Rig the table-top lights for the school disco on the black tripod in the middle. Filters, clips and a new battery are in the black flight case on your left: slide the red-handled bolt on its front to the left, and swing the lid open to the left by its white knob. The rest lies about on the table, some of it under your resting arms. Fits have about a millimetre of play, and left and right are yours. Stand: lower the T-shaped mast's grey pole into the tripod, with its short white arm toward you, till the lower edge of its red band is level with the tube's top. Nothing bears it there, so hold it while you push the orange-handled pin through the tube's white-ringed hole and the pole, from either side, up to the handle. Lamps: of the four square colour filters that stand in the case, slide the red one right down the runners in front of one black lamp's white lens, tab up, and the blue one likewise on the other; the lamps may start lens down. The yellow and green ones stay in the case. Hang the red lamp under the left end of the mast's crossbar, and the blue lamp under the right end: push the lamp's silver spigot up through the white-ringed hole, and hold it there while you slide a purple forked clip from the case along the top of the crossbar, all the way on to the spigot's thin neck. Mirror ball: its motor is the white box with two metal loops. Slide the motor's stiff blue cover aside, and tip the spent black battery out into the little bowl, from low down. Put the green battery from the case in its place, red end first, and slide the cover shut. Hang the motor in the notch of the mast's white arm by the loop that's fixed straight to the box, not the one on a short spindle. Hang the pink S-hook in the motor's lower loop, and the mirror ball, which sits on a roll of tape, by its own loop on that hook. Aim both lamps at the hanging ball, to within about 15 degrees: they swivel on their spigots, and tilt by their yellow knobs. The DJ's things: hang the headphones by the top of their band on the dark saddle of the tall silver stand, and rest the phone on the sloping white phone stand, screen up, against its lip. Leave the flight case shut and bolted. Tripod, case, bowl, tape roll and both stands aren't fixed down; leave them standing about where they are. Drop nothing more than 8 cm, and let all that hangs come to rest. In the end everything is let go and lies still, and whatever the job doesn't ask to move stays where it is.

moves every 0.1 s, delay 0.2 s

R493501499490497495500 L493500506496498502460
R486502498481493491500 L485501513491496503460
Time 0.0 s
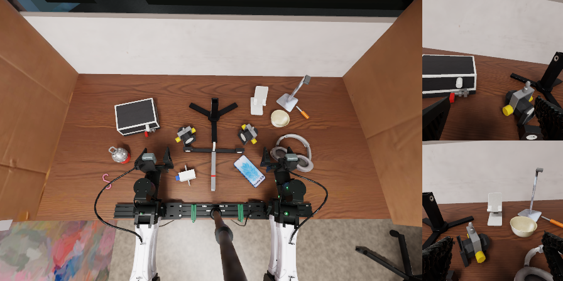C571 R569683304496509599600501504090 L444687306502513599599487500079

R482498496477490488500 L479508518485495504463
R484490496480490486500 L479507520485496503480
R484496496477489484500 L477510522485496503491
R485501495474488483500 L474514524483495503500
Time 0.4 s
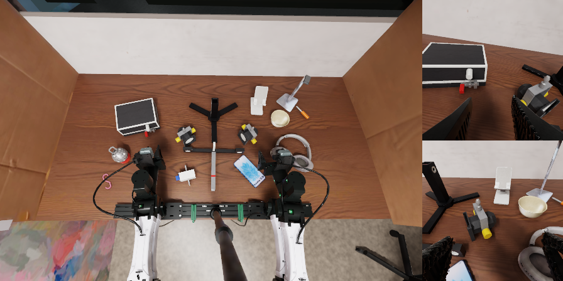C571 R562689302487543589599496517090 L436695311493533594599490511031

R487502495473487482500 L469519524482493504500
R488501495473486482500 L464521525482492505500
R487501495473484483500 L468520523486493505500
R487502494473484483500 L473517523489495505500
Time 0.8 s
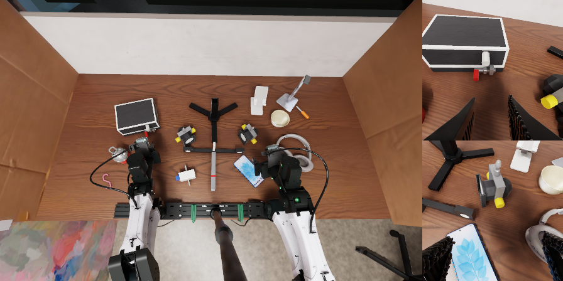C571 R556696298484577561593491536090 L427707318486557581598495521031

R487503494473483484500 L480514526495497504500
R487505493473482484500 L482513531498498503500
R486509494475483486500 L488513526
R485514494477484488500 L492512520500500502500
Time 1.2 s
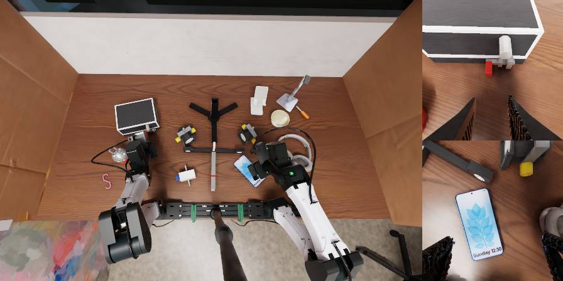C571 R552702292490596526584494553090 L423715324483565574597498523031

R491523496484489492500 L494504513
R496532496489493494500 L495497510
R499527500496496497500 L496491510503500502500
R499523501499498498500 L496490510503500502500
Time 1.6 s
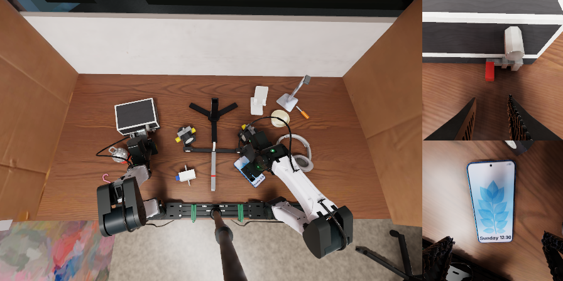C571 R549712289499600500576501565090 L422721326483567573597499524031

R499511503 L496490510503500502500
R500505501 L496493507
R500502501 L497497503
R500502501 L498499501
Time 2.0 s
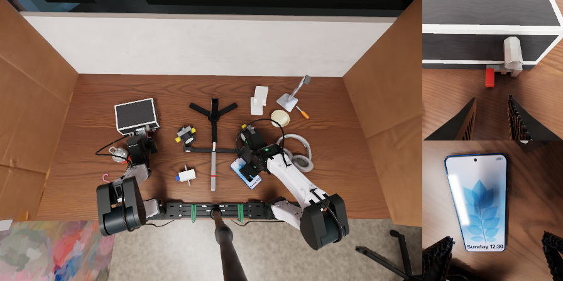C571 R549716289499600499576501565090 L421719328483565574597499523031

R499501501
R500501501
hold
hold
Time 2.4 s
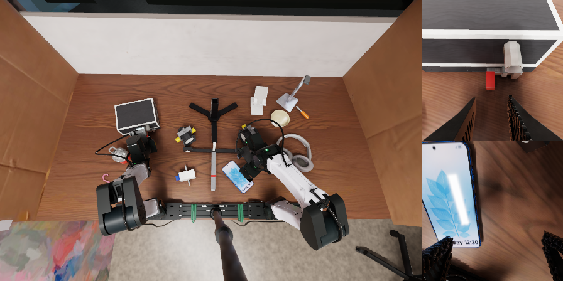C571 R549716289500600500576500566090 L421719329482565574597500523031

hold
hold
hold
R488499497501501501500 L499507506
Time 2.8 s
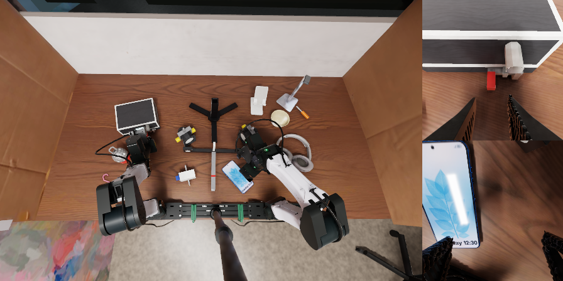C571 R549716289500600500575500566090 L421719329482565574597500523031

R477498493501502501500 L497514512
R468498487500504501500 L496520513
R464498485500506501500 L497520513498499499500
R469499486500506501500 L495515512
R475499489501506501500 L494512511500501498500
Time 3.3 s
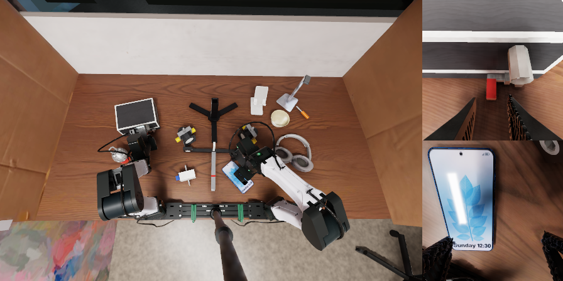C571 R539716285500600500572500569090 L419724334482564575597500524031

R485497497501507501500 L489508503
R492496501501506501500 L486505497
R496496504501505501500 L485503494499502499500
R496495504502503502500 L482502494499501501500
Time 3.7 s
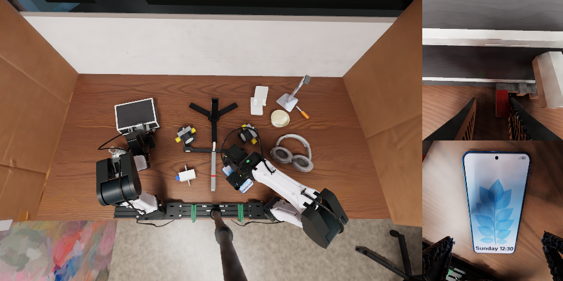C571 R534717281501600499574500567090 L414726336481564574597499525031

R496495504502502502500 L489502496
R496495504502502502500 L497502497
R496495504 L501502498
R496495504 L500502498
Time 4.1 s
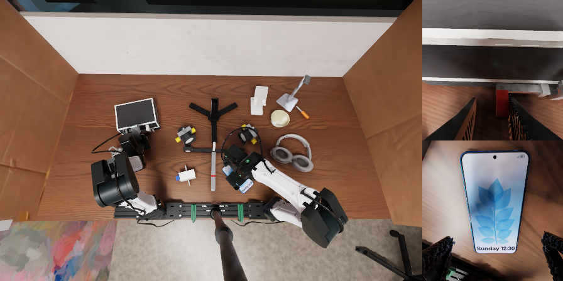C571 R534717281501600499575500566090 L410726335480564575597501525031

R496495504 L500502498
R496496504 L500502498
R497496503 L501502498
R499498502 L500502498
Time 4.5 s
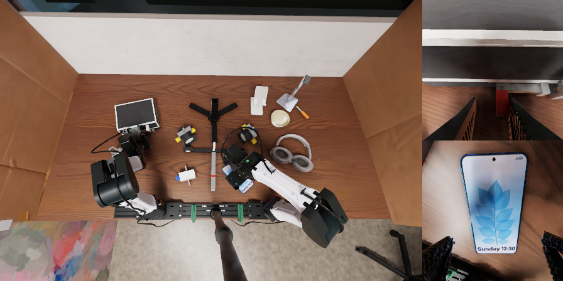C571 R534717282500600500576500565090 L410726335481564575597501524031

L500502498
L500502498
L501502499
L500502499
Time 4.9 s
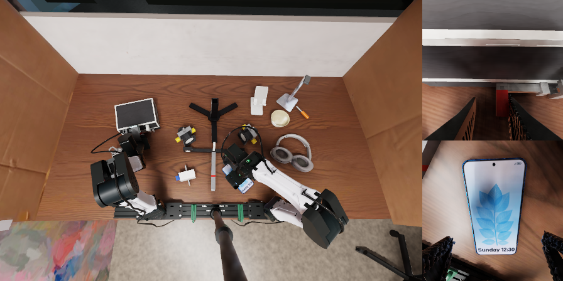C571 R533716282500600501576500565090 L410726335481564575597500524031

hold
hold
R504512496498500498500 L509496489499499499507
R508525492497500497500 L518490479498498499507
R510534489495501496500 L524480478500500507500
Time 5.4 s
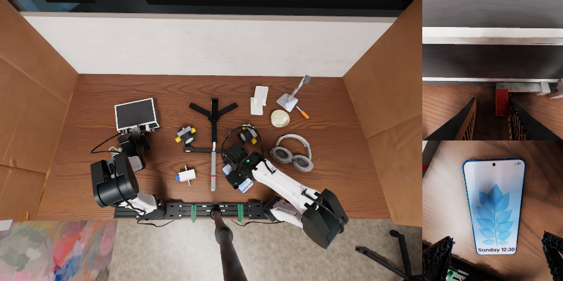C571 R533716283499600502576500565090 L410727334481565573597500524034

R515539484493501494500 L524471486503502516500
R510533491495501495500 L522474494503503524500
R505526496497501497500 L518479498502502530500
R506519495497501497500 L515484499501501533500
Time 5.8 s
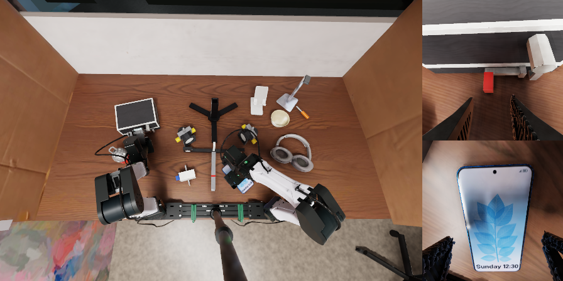C571 R532725284497600503576500565090 L419720329474561575597515521037

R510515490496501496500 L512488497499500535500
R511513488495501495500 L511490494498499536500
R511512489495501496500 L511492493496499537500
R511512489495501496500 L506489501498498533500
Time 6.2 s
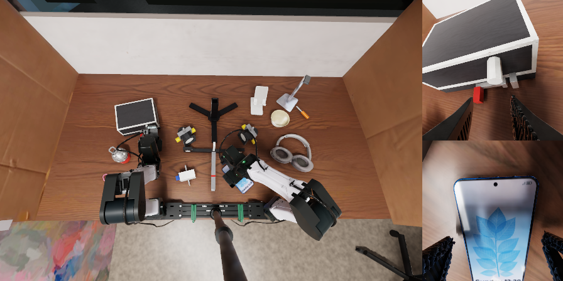C571 R531726285497600504576500565090 L426714332459546579587546518037

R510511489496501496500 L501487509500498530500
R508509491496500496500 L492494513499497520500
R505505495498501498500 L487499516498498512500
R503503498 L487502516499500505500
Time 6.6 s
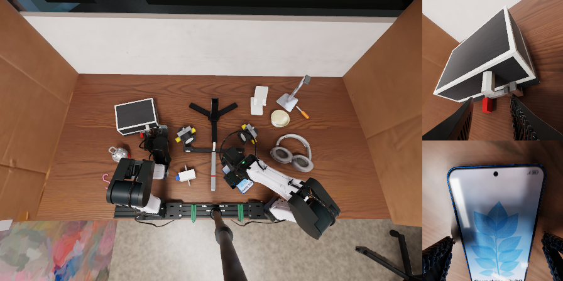C571 R533728283499600501576500565090 L426712336448533578571568518037

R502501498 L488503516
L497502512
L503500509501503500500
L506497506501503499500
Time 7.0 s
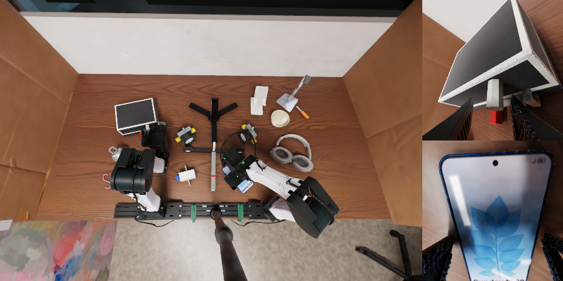C571 R533729282500600500576500564090 L421714339444533576567572519037

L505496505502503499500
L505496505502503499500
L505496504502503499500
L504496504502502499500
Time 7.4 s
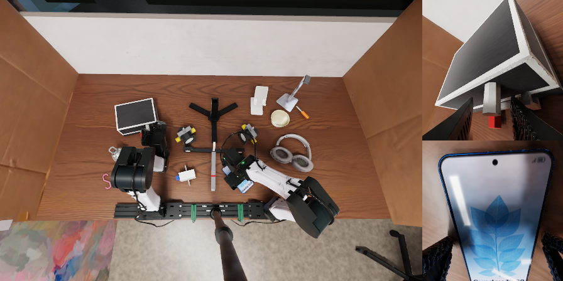C571 R533729282500600500577500564090 L421714340445533577567572518037

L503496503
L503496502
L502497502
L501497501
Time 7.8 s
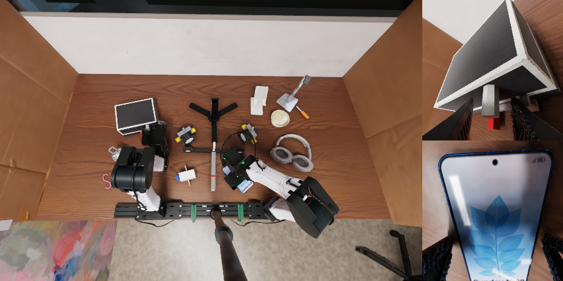C571 R533729282500600500577500564090 L422714340446533577568571517037

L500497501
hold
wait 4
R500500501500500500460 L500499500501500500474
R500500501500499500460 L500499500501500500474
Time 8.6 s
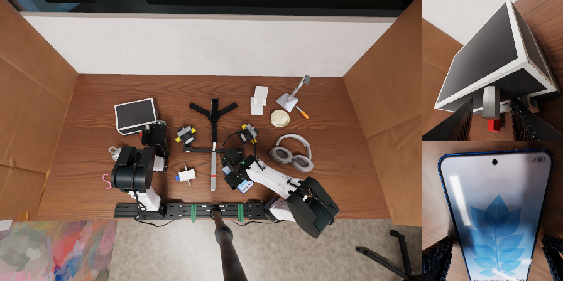C571 R533729282500600500577500564083 L422713340446532578568571518031

R500500500500499500460 L500500499500500500488
R500500500500499500460
R500500500500500500460
hold
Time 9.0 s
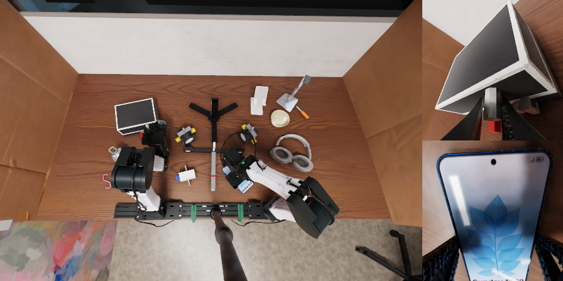C571 R533729282500600500577500564076 L422713340446532578568571518016

L500501499500500500506
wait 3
R496482504502500502490 L495485498504500489500
R492464509504499503490 L490469496508500478500
R492453514505501504490 L486459496512500470500
R489450522508502506490 L484460497513500468500
R496452528509505506490 L480462498512500468500
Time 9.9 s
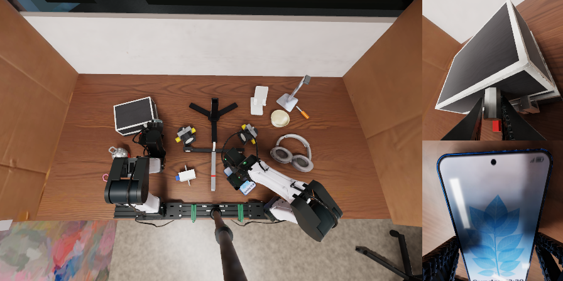C571 R534721282501600500577499564076 L419706339455540580582553520016

R503453534509508505490 L478463497512499468500
R507451552512513504490 L475466496512499468500
R510449564514515504490 L473468496512500468500
R515448577517519505490 L470476496511500468500
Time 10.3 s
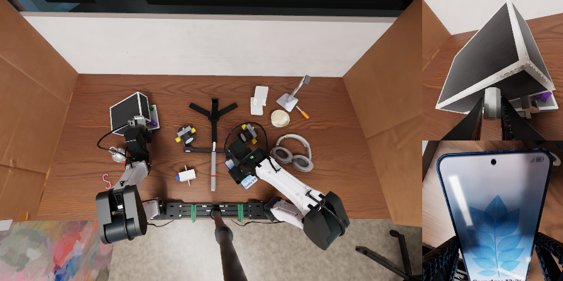C571 R536709290498600506582498557076 L412697337467546582594525523016

R519451581518521505490 L469482495509500467500
R524453582518520504490 L467486495509499466500
R525454583519520504490 L465488494508500466500
R527456586520519505490 L464492494508500466500
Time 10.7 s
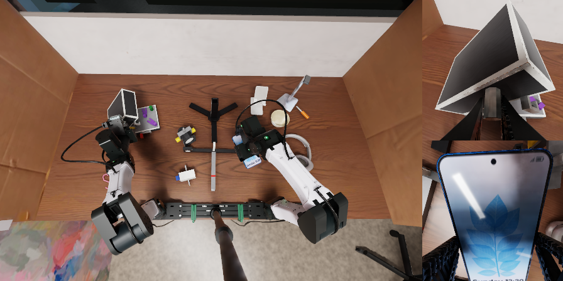C571 R544693317497596526594493533076 L401690334485546588596485524016

R529457586520518505490 L463495494508500466500
R531459586520517506490 L463499494508500466500
R531461585521516506490 L462502493508500466500
R531463584521515506490 L462505494508500466500
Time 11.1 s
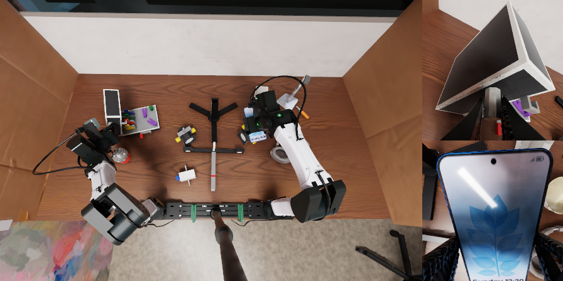C571 R553683341500590543599493515076 L390688331498541591587455522016

R531465582521513506490 L462507494508501467500
R529470577520511505490 L467509495507501471500
R527475570519510504490 L472510496506501476500
R517484559516507504490 L482506499504501485500
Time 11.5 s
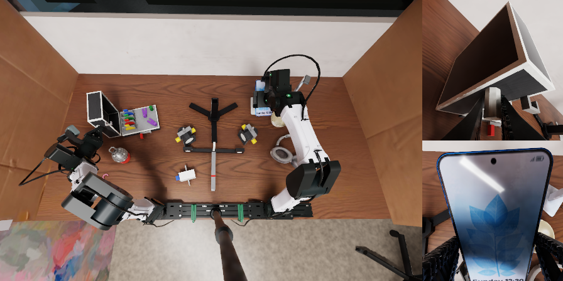C571 R564675370504578563600496498076 L377690328511531595564425517016

R508490551514504503490 L489504501502501491500
R503512536507502503490 L494502502500500496500
R503530525503502502490 L495501503
R503532518 L495501503
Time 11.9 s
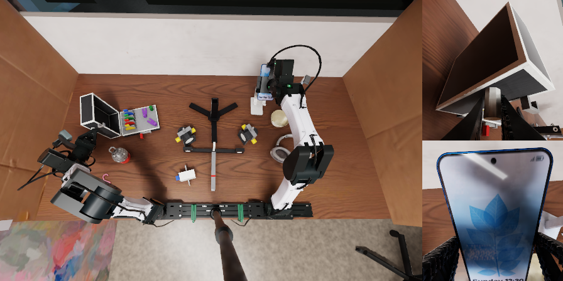C571 R566678384505571571600498495076 L374691327513528595558420515016

R503533512 L495501503
R503522508 L496501502
R503509506 L497501501
R503500505 L498501501
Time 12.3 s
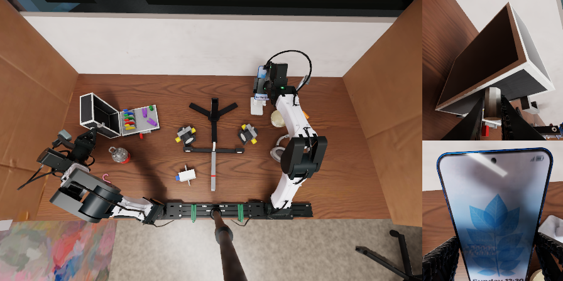C571 R566688387505572570600498494076 L373691328514527595557419515016

R504497506
R504497506
R503497506
R503498505
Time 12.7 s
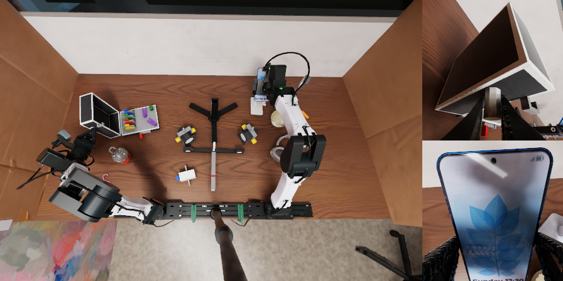C571 R566688387505571570600498494076 L373691328514527595556419515016

R503498504
R502498503
R500496503
R499495503
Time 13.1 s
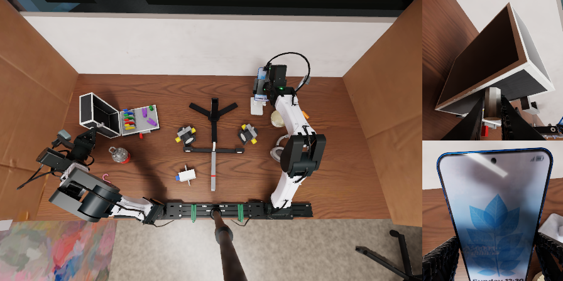C571 R567688387506571570600499493076 L373691328514527595556419515016

R499495502
R499495502
R499495502
R499496502
R499498501
hold
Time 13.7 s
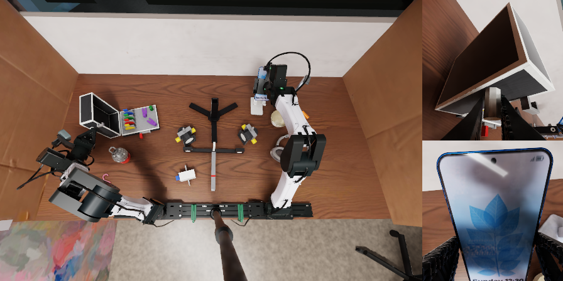C571 R568688388506570571600499493076 L373691328514527595556419515016

hold
hold
R499507502 L500500500500500500523
R499514504500499500490 L500500500500500500523
R500522505 L503501499501502500512
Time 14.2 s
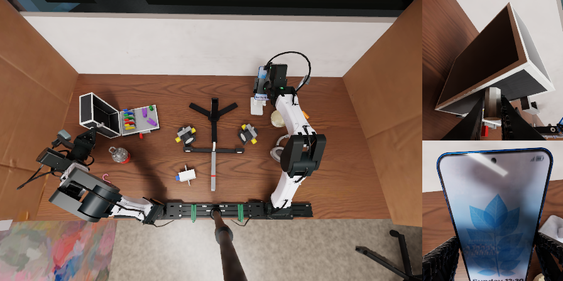C571 R568687389506569572600499493076 L372691328512528595555418517032

R500529502497498501490 L505502498501503501500
R501532500496499500490 L505500488501505501500
R501533498496499500490 L504498478502507501500
R501529495496500500490 L499491475504507503500
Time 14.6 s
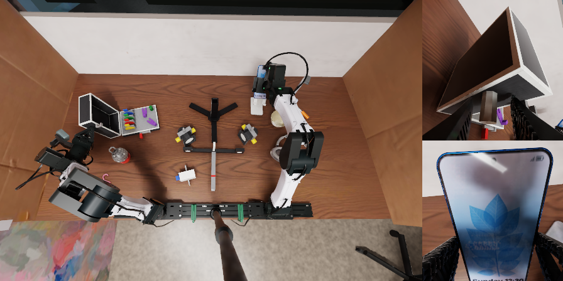C571 R567690392505568574600500493076 L373692328514529595553417518038

R501525492495500500490 L496484478507507506500
R502520491495500499490 L499485488507507507500
R502517492495499499490 L502489495506506507500
R501517492495499499490 L503493499505504506500
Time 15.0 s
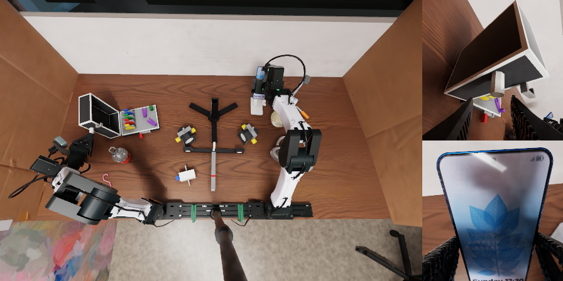C571 R567693393504567574600501493076 L371691320518528594551415516038

R501517492495500499490 L503495499504503504500
R501516492496500499490 L503496499503503503500
R501512494497500500490 L503497498503502502500
R500505497 L502497498502502502500
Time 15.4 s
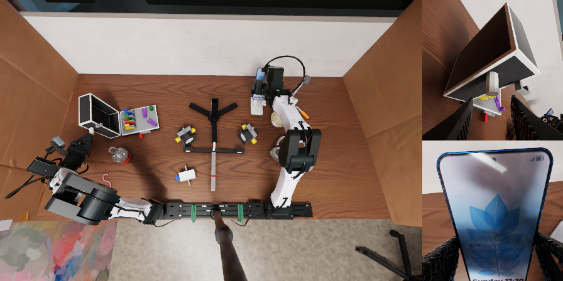C571 R567696392504569572600500493076 L371690320519527595554417513038

L501498498
hold
hold
hold
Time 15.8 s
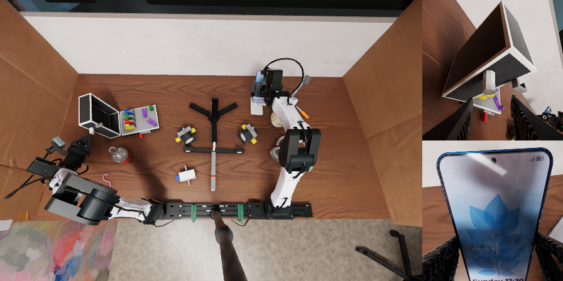C571 R568698391505570571600500493076 L372689320520525595556417510038

hold
hold
R500499500500500500515 L518506499493499498526
R500499500500500500515 L536512497486498497526
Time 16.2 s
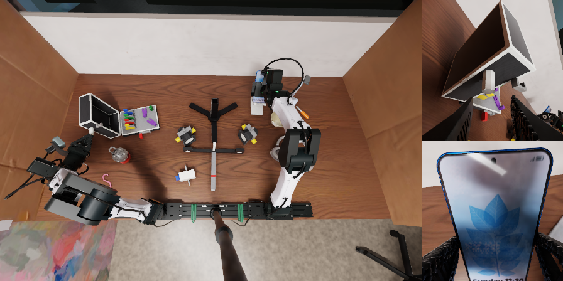C571 R568698391505570571600500493076 L372690319520526594554417511045

R500499500500500500513 L546513496482498499512
L548511497481500502500
R499480489502499500500 L555516497477502501500
R497461479503498500500 L563523496473503499500
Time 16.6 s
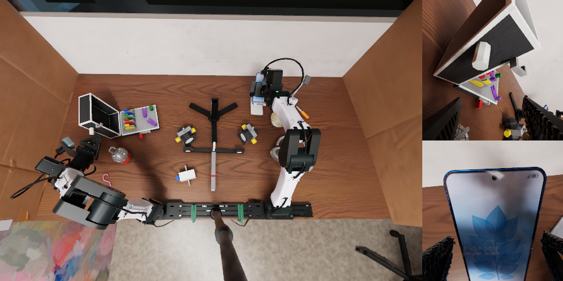C571 R568698391505571571600500493089 L387691318523540589549417525064

R501456471503497500500 L574527495470507501500
R505454470503495500500 L577529493468509502500
R519475470499491500500 L578529489467511505500
R530498471495487501500 L577529486467512507500
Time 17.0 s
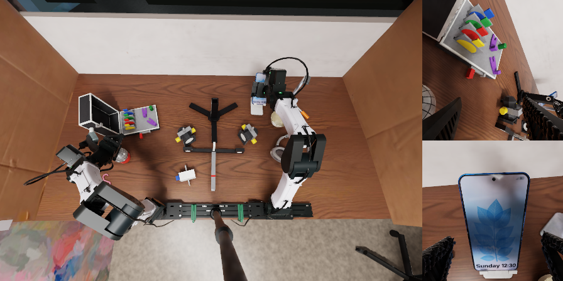C571 R568687385503568573600500495089 L411696318534560572552424539064

R544519474491480501500 L574522486470513512500
R548528477490474501500 L570516487472514515500
R543525478493470501500 L568514482474515519500
R535523481495467501500 L566512482477515523500
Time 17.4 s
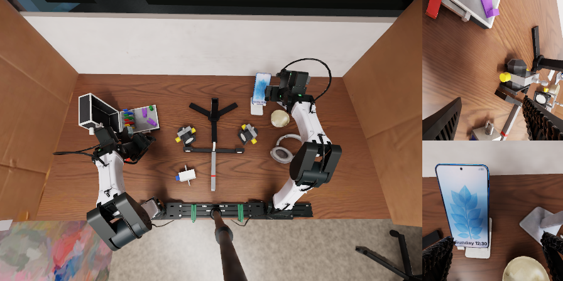C571 R585689375495574567600502506089 L441701313543581539568442545064

R524516485500468502500 L564510479483515526500
R520508490504471503500 L562508478487514528500
R526506489507472504500 L560505475494513529500
R534507488509472505500 L561502475500513529500
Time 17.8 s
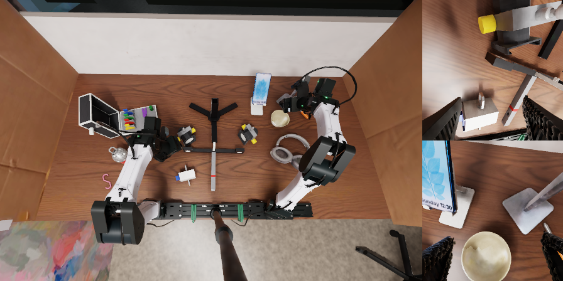C571 R600697367477579557595506530089 L469703304531595508590468530064

R549509487516474506500 L557501475506511526500
R559511487521476506500 L553501477510510523500
R558511489524480505500 L545505480512507517500
R555510493526485504500 L540507483512506513500
